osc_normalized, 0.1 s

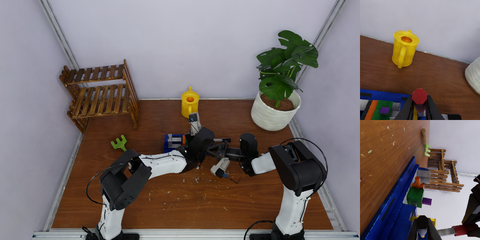R 357 -74 77, 31 92 -25, 1 26 97, 13. L 427 -34 165, 95 -12 -30, -2 -95 30, 16. Camera -108 43 882, 63 1 -78, 0 -100 -1

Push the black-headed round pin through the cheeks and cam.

[0.007, -0.002, 0.000, 0.000, 0.000, 0.000, 0.77, 0.000, 0.000, 0.000, 0.000, 0.000, 0.000, 0.70]
